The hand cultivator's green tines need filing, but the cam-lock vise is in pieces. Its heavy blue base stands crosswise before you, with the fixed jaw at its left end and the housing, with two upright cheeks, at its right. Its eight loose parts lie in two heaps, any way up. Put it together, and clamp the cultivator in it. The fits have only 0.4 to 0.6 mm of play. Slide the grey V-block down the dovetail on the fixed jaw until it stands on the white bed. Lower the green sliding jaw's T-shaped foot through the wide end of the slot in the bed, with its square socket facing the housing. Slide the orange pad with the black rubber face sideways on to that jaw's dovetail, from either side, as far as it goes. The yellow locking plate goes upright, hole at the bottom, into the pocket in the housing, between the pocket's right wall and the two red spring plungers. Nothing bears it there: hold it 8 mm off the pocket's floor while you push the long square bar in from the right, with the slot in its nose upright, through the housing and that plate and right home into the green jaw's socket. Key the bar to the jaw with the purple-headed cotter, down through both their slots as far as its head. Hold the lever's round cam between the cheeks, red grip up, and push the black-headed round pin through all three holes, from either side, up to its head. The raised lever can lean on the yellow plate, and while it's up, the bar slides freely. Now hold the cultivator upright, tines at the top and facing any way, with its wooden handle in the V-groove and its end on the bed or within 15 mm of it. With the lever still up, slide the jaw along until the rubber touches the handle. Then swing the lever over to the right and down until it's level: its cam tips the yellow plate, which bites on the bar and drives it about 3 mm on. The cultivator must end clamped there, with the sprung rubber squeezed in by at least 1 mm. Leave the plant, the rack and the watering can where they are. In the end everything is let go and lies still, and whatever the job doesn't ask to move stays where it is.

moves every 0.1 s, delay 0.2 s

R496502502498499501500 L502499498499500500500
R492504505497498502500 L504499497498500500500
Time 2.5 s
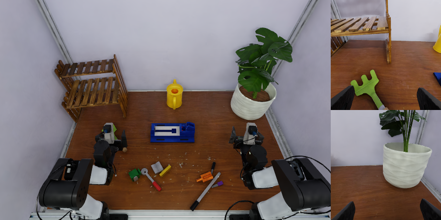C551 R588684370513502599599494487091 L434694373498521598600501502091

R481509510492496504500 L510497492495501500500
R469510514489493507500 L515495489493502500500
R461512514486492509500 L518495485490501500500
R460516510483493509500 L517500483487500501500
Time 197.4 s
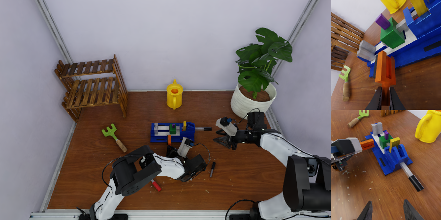C551 R554691363424554536543500590044 L501711360466534588570571499011

hold
hold
L501501502
L500501503
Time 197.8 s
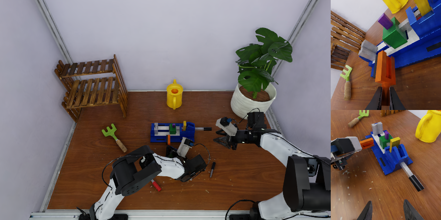C551 R554691363424554536543500590044 L500711360466534588570571500011

L500500506
L500500509
L501500507
L502501506
L503501504
L503502503
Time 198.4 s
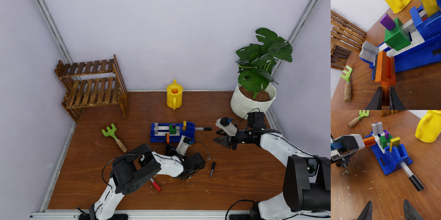C551 R554691363424554536543500590044 L499710362465533587570571501011

L503502502
L503502501
L502503500
L502502500
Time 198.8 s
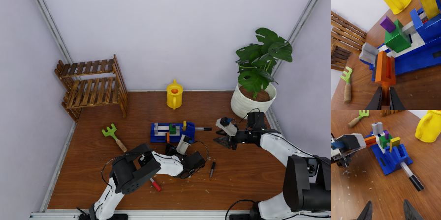C551 R554691363424554536543500590044 L500710363465533588570571501011

L502503500
L501503500
L501502500
L501502500
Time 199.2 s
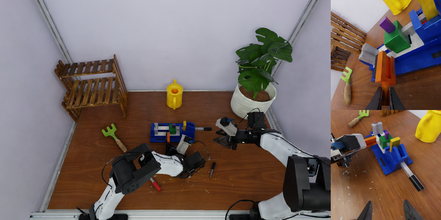C551 R554691363424554536543500590044 L500710363465533588570571501011

hold
hold
hold
hold
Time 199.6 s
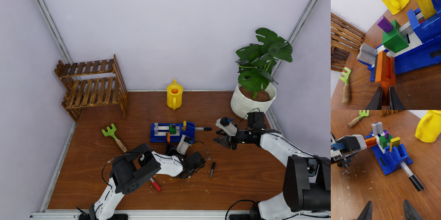C551 R554691363424554536543500590044 L500711363466534588570571499011

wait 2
L500499501
L500499503
L499499504
L500499505
L500499505
L501499505
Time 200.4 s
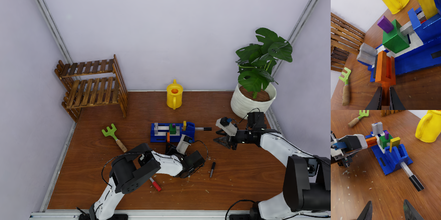C551 R554691363424554536543500590044 L500711364466534587570571499011

L501499505
L501500504
L502500504
L502500504
